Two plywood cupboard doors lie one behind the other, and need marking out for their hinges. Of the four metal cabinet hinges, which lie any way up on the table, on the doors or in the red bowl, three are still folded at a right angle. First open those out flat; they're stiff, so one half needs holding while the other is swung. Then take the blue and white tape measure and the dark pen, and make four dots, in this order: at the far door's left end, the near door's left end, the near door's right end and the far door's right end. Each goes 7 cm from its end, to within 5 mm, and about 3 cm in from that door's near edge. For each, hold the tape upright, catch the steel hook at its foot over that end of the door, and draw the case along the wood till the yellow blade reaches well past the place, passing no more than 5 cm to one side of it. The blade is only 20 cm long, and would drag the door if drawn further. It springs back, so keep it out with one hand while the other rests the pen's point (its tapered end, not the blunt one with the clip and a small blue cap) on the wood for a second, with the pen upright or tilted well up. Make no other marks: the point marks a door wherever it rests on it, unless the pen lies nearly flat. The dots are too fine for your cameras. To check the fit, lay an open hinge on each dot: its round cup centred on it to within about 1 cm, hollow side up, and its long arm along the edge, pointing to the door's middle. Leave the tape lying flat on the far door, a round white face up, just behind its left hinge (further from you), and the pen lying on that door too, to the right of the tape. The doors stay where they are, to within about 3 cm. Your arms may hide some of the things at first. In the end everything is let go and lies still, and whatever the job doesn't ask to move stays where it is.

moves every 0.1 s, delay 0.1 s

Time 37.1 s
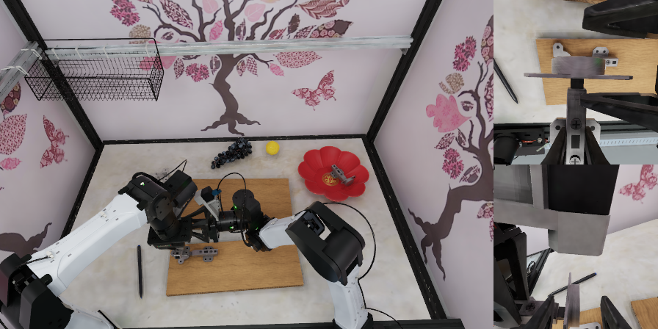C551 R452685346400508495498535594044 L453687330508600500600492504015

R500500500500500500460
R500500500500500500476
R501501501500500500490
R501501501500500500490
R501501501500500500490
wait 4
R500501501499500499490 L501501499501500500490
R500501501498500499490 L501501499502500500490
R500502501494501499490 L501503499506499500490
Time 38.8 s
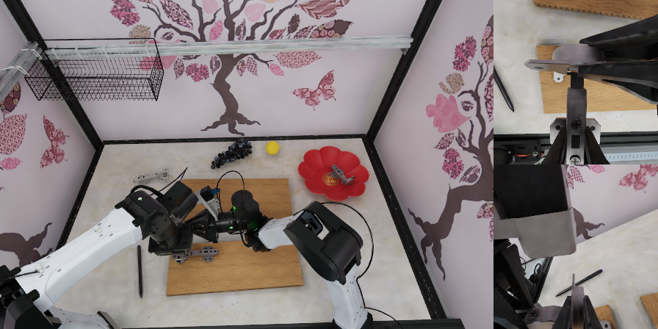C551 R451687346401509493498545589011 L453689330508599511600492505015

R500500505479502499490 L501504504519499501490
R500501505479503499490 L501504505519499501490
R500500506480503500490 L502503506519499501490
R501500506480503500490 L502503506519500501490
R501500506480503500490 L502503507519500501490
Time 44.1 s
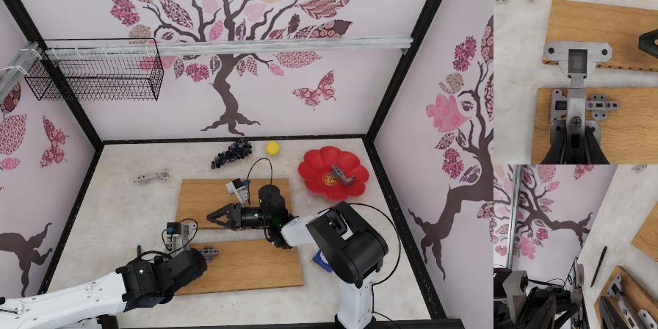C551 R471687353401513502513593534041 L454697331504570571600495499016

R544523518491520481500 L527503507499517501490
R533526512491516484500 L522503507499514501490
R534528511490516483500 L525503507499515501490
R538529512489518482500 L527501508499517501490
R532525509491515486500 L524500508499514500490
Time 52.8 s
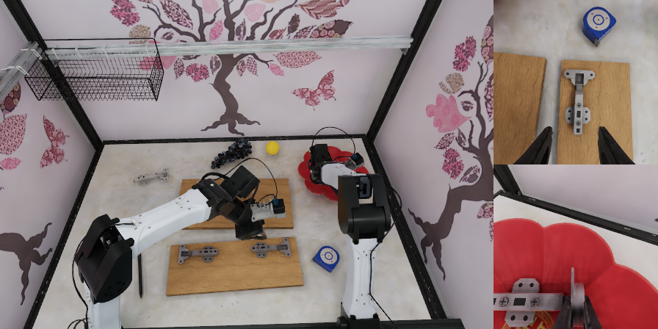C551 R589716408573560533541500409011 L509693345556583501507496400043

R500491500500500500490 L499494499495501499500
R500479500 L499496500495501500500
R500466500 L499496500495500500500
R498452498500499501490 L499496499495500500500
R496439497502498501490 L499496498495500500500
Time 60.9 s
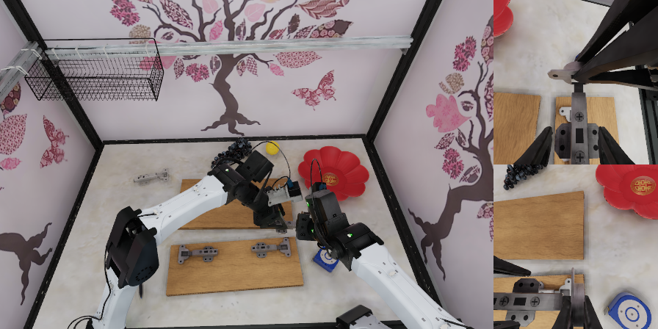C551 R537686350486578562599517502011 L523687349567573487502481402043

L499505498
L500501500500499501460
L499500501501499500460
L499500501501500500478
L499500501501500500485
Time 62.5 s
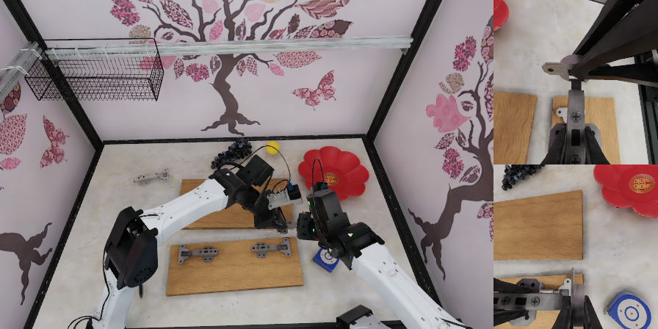C551 R538686350485578561598519500011 L524689348569572487503480402016

R499501500501502518490 L499504499501498485490
R499500502502503520490 L499504501502498483490
R499500503502503520490 L499503502502498482490
R498499503502503520490 L499503502503498482490
R498499503503503520490 L499502502503498481490
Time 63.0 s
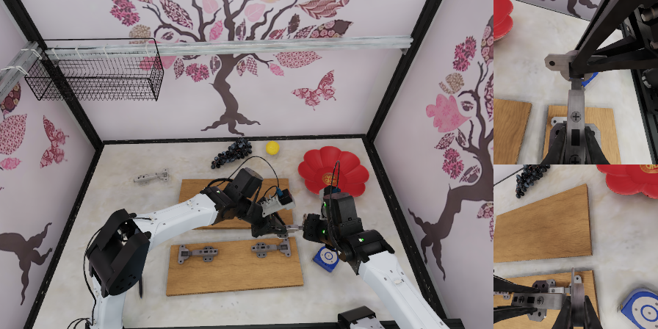C551 R539688349471575559592539496011 L524692346581558491504479402015

R498498503503504520490 L500501502503498482490
R499498503503504520490 L500500502503499482490
R498497503503504520490 L500499503503498482490
R498497504503504521490 L499499503503498481490
R498498503502504522490 L499500502502498480490
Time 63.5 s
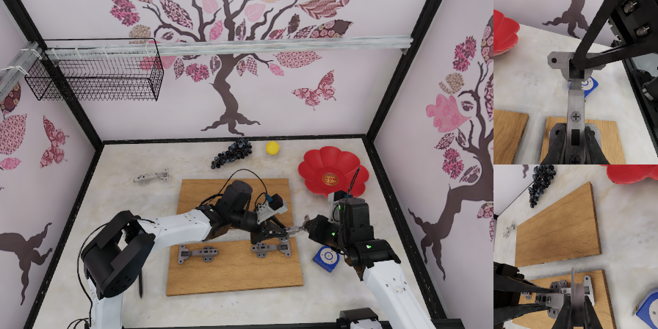C551 R540689349460569561583556491011 L524695346590543495504480402015

R498498503502504522490 L500500502502498479490
R499500503501505522490 L501501502501498479490
R499500502501505522490 L501501501501498479490
R498499502501504520490 L501500501501498481490
R498498502502504519490 L501498500501498482490
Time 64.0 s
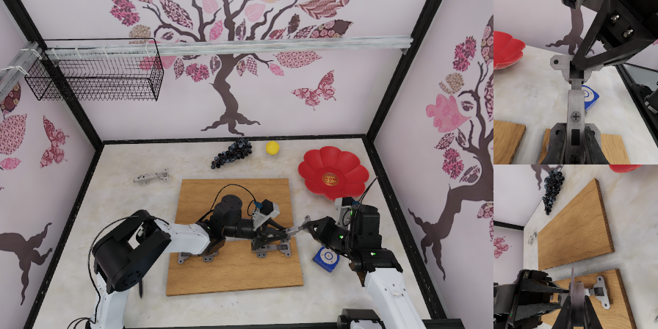C551 R541690349447557563564575486011 L525698346598521500504481402015

R498497502502503515490 L500497500501499486490
R497497501502502512490 L499496499501499488490
R497496501502501508490 L499495499501500492490
R497497501502500506490 L498495498501500494490
R498496501502500506490 L498494499501500495490
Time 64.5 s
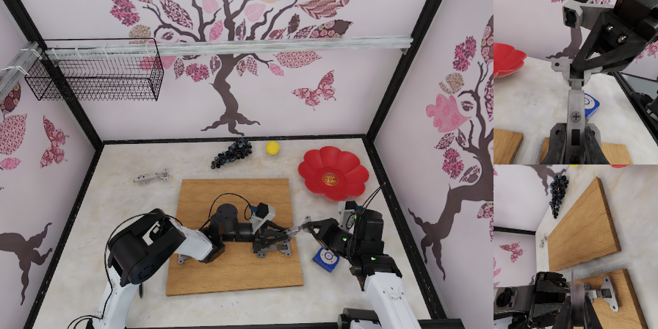C551 R541690350443551565555582484011 L526699346599510502503481402016

R498496501501501506490 L498493499501500495490
R498496501501501506490 L499494498500500495490
R498495501501501505490 L499493499500501496490
R499495501501500504490 L500493499501501497490
R499495502 L500494500
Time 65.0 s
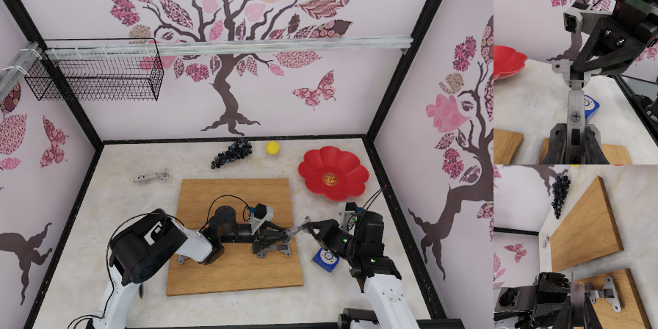C551 R541690349442548565552584485011 L525699346600507503504481402016

R498496501 L500496500
R498498501 L500498499
hold
L501501498
L501502497
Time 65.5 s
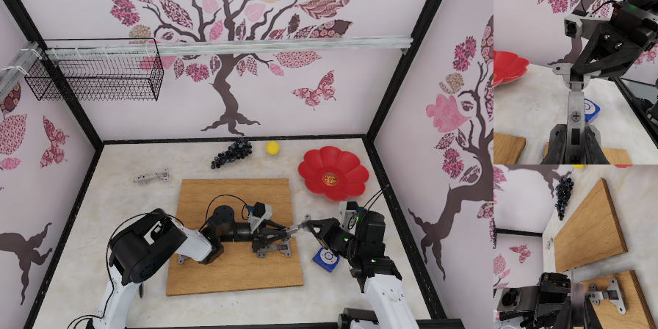C551 R541689350441546566550585485011 L525697347600505503504482402016

L501502497
L501502498
L501502498
L500502499
L500502499
L500502499
L501501498
L500501499
L500501499
hold
L500501498
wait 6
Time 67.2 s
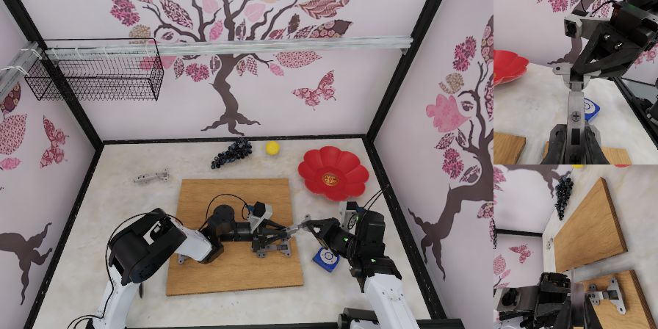C551 R541689350441546566550585485011 L525697347600505503504482402016

R501500500500500499532
R500500500500500499532
R501500500500501499524
R503503500498502498500 L501493504502497497490
R503504500498502498500 L501493504502497497490
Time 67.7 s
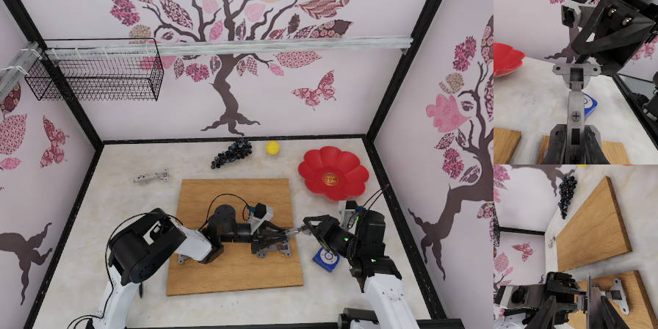C551 R540688350439545566549586487042 L525699345600508500502479402016

R503503500498502498500 L500493504502497497490
R504503499498502498500 L501493504502497497490
R504503499 L501494504502498497490
R505503496 L501494504502498497490
R506502494 L501495503501499498490
R508500490 L501497502
R510499488
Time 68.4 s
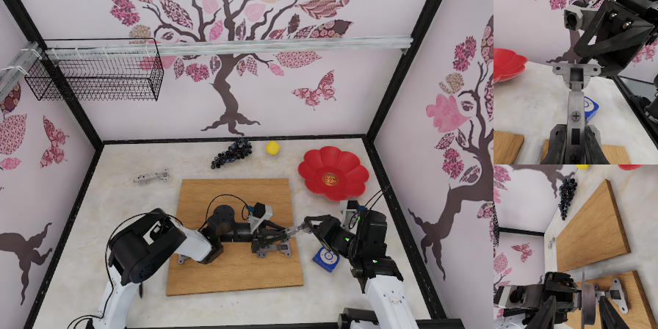C551 R541687350441545567550585487042 L525698346600506502503481402016

R510498485497499501500
R508499483496498501500
R506500481496497502500
R503501482496497502500
R501502484495497502500
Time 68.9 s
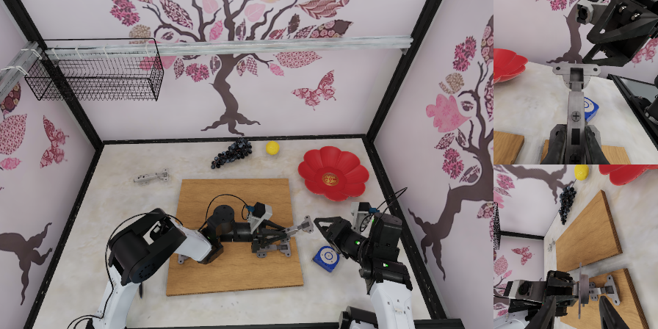C551 R546684347444545569551585487042 L525698346600506502503481402016

R499503486495496502500
R500502487496497502500
R501502487496497502500
R500503489496498503500
R499502489497497503500
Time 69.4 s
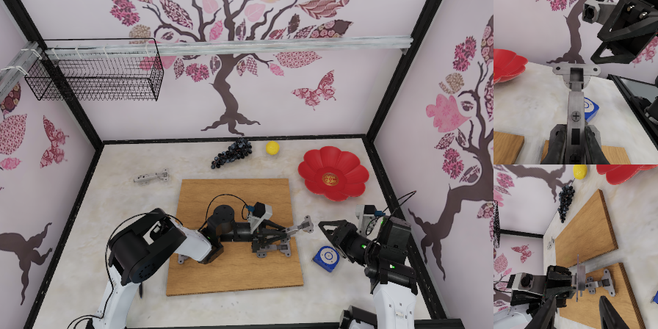C551 R549682343443546569552584487042 L525698346600506502503481402016

R499502489497497503500
R498502491497498503500
R496502493497498503500
R495503494497498503500
R496503495497498503500
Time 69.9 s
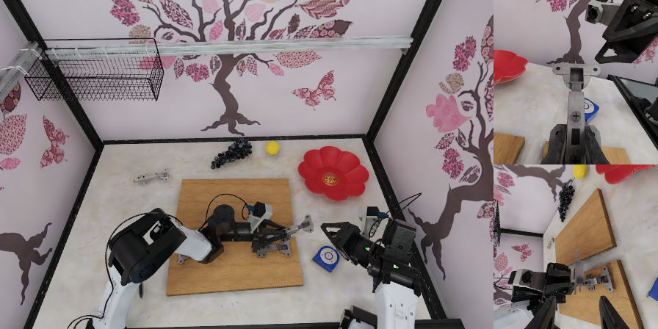C551 R550682342443546568552584487042 L525697346600505502503481402016

R497503495497498503500
R497503496497498503500
R497502496498499503500
R498502498
R499502499
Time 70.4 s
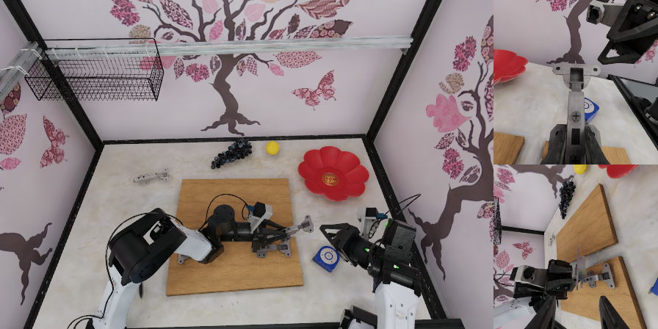C551 R549682341441546567551585487042 L525697346600506502503481402016

R500502499
R500502499
R500502500
hold
hold
hold
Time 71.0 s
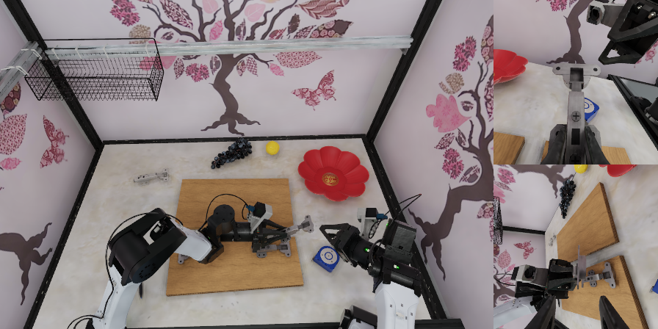C551 R549682340441546566550585486042 L525697346600506502503481402016

hold
hold
hold
hold
hold
hold
